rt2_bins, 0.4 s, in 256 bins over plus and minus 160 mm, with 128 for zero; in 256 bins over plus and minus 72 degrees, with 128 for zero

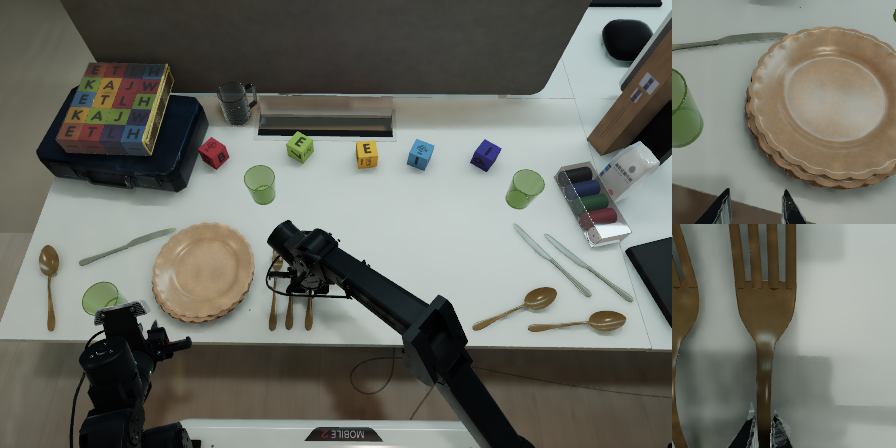R 345 78 21, 13 8 -99, 0 -100 -8, 6. L 206 356 154, 76 21 -61, 26 -96 0, 24. Camera -2 4 958, 47 2 -88, 3 -100 -1

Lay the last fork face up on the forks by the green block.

0 129 127 128 128 128 128 255 128 128 128 128 128 128 186
